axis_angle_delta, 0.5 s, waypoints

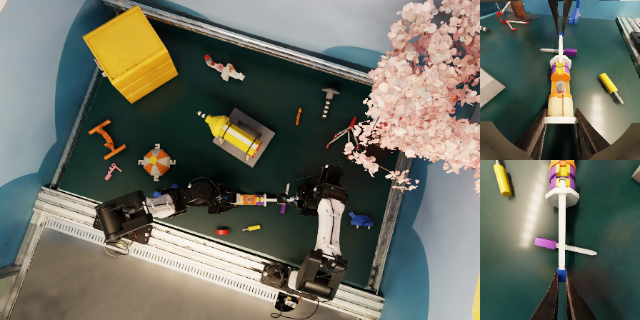R 272 -246 47, -11 33 -94, 96 29 -1, 11. L 210 -40 23, 25 -83 -51, -96 -29 0, 44. Camera 173 -67 1404, 12 4 -99, 30 -95 0

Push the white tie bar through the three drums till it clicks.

right position: -1.2 3.9 0.1; rotation: -0.93 -0.35 0.06 1.0; gripper: 0.0
left position: 0.0 0.0 0.0; gripper: 0.0
